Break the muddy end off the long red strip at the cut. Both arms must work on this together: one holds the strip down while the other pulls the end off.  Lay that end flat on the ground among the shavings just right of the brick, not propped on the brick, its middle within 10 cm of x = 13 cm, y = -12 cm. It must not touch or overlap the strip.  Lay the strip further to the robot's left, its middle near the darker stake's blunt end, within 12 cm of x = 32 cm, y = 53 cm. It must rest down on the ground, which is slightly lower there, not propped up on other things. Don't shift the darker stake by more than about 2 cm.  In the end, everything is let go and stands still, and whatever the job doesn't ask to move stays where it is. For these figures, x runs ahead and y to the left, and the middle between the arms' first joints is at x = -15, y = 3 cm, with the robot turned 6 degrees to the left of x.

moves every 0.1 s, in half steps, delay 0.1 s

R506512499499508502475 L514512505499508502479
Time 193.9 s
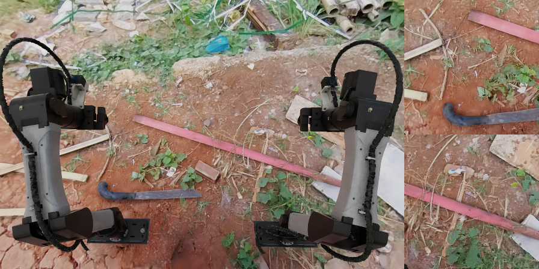C560 R580654348502587549600500498093 L411654352500588548600501498093

R510524500497516505475 L527524511497516505479
R517544497494528508486 L546544517494528508488
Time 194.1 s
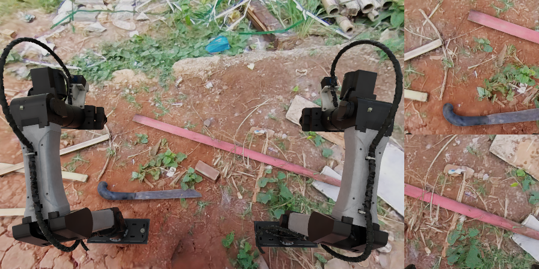C560 R580655349501587548600500497076 L412655352501588547600501497079

R522550496496538509500 L558552522495536511500
R523538494497536508500 L544542520498530511500
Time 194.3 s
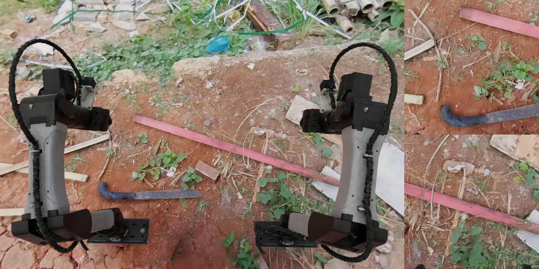C560 R581659349501589545600503492069 L416659353504589545599502489073

R527532496500538507500 L545538523499530512500
R528534497500542507500 L547540527501532513500
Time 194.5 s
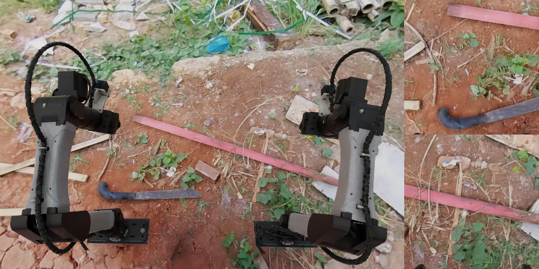C560 R582664348503590543599505484068 L421663354506590543598503480073

R525534495501536506500 L544540525499530512500
R525538495498538506500 L545548526498532511500
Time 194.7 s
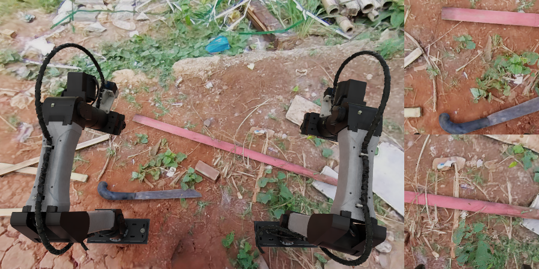C560 R583666348504591542597506477068 L423665355507590543596505474073

R528538497500542507500 L548548530497534512500
R526530498501538506500 L544542525498532511500
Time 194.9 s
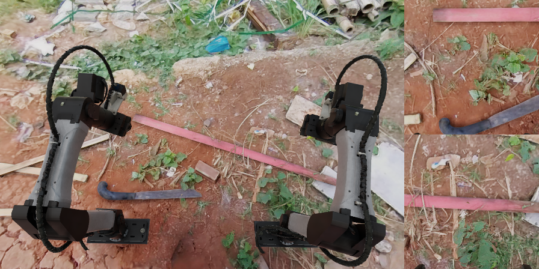C560 R585671348506592540594508467068 L428670357508591540593507464073

R527536496498540506500 L548546525497534512500
R528540497498542506500 L551550525498534513500
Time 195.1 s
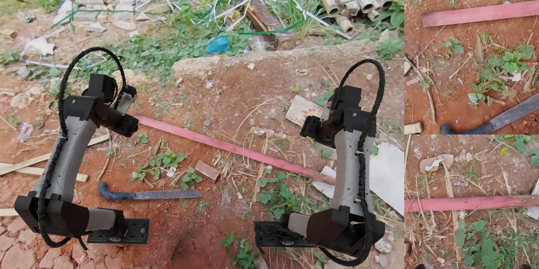C560 R587674348508592538591509459068 L432674359510592538589509456073

R525536495498538506500 L546544521498532511500
R528544495496540507500 L548550522498534511500
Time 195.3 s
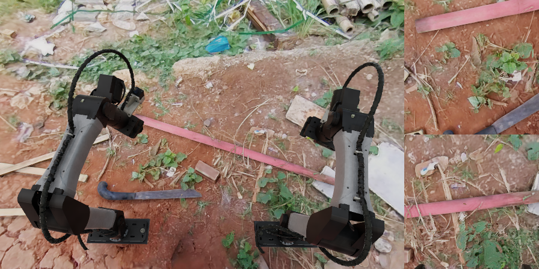C560 R588676348509593537588510453068 L435676360510592537586510450073

R529546496496542507500 L548550525497534512500
R527544496496538507500 L544544520498530511500
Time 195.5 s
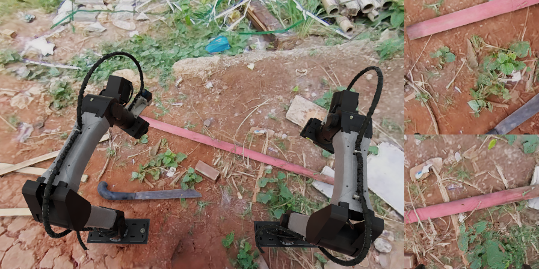C560 R589680347510593535582512444068 L440681362511593535581512442073

R527550496493540507500 L553550521495534511500
R528550497494542508500 L553552521495536511500
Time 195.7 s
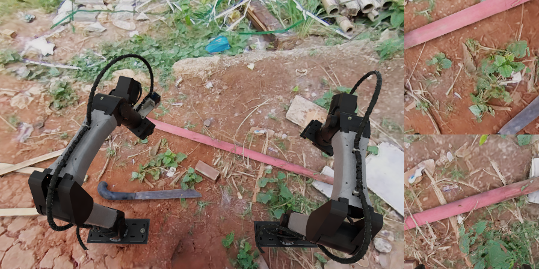C560 R591683347511594533578512438068 L443684363512594533576513436073

R527544496494536506500 L545546519496532509500
R528550495493538507500 L550548519496534509500
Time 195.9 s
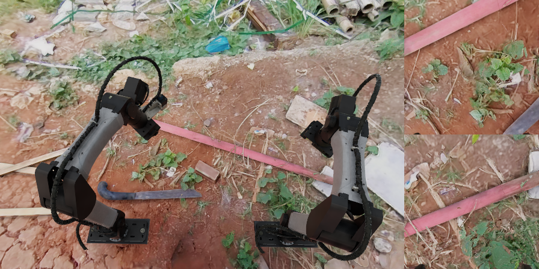C560 R593688347511595530570513430068 L448689365512595530569513429073

R528552495493542507500 L553548521498536511500
R526546494493538507500 L548542518496534509500
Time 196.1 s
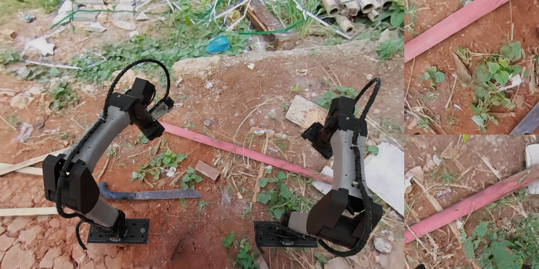C560 R594690347512595528566514426068 L451692366513595528565514425073

R527550492493540507500 L551546520495536511500
R529552493493542507500 L554542527498538511500
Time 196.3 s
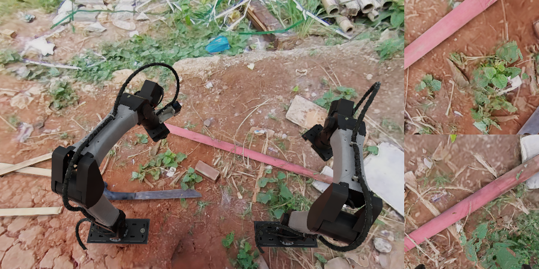C560 R596695347511596525557514419068 L456698367512596524555514418073

R524546492494536506500 L550530526500532507500
R526552491491538506500 L554536527499536509500
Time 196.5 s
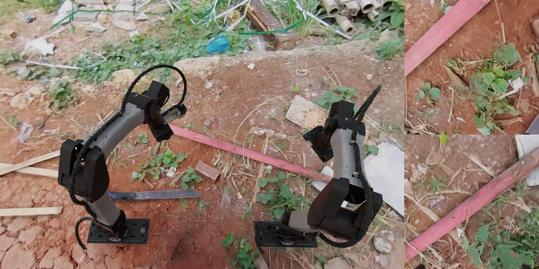C560 R597698347512597523551514415068 L458701369511597522550514414073

R526552491491540506500 L555540525498538511500
R524546490491536506500 L549532524499534509500
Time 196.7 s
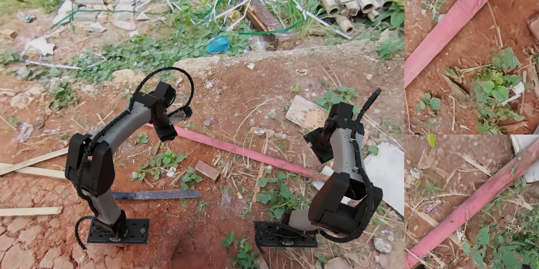C560 R599702347511597520542514410068 L463705371511597520540514409073

R525552488490538508500 L553540521496536509500
R525554488490542508500 L553544521496538509500
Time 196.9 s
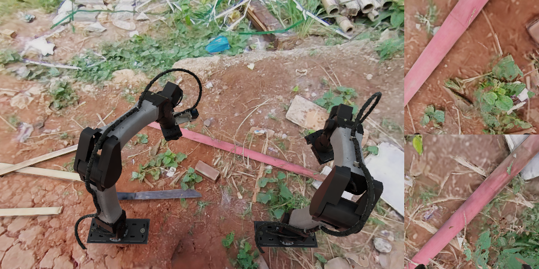C560 R600706347510598518534513407068 L468709373511598518532514406073

R522548488491536506500 L549536521496532509500
R522554486490538508500 L551546518493536510500
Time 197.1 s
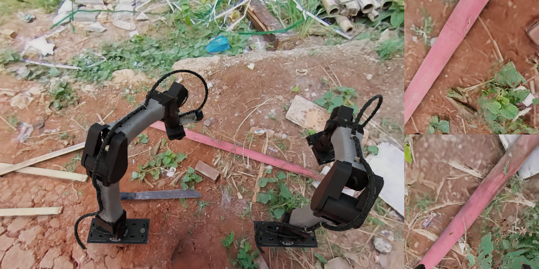C560 R602710347510598515525513404068 L472712375511598516523514404073

R523554487490540508500 L552548516492538512500
R519548486490536508500 L544540513493534510500
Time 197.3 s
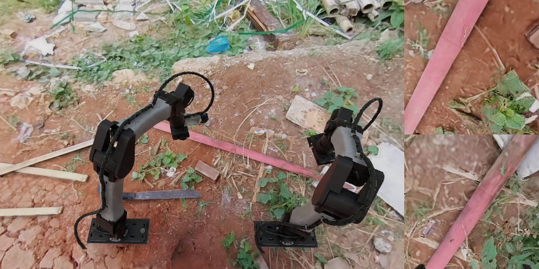C560 R604713347509599514517512402068 L476716377510598515515514402073

R518554483489538509500 L547548510492536512500
R518556483489540509500 L547550505490538515500
